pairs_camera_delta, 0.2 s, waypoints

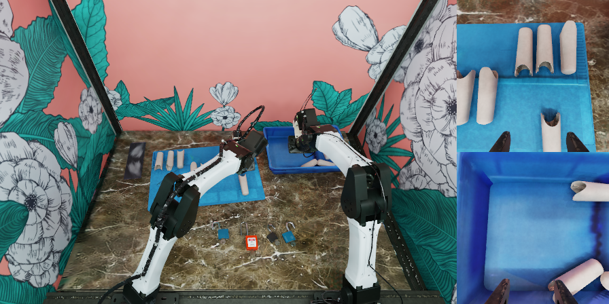R 274 -18 1022, -2 15 99, 100 -2 3, 39. L 36 43 966, -7 8 99, 99 -8 7, 49. Camera 891, 1 -64 -77

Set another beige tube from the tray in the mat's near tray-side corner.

R: position x=+30 y=-19 z=+5 rotation rx=+3.4 ry=-0.8 rz=-1.0 grip=-1 | L: position x=+26 y=+30 z=+4 rotation rx=-1.1 ry=-3.4 rz=+1.0 grip=+1
